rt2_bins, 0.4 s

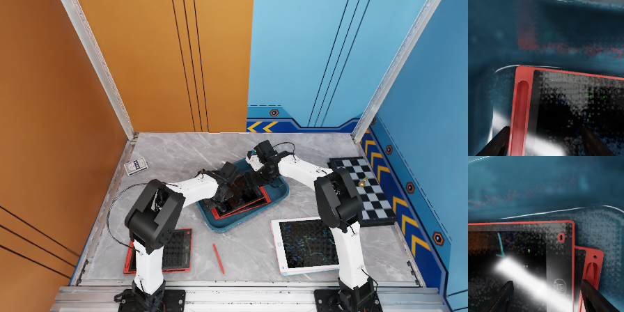R 431 -26 33, 22 38 -90, 43 -86 -26, 71. L 359 125 23, 35 10 -93, 55 -83 12, 74. Camera -126 54 875, 64 0 -77, 0 -100 0

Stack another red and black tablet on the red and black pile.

0 130 129 133 130 126 129 65 129 129 130 129 127 129 59
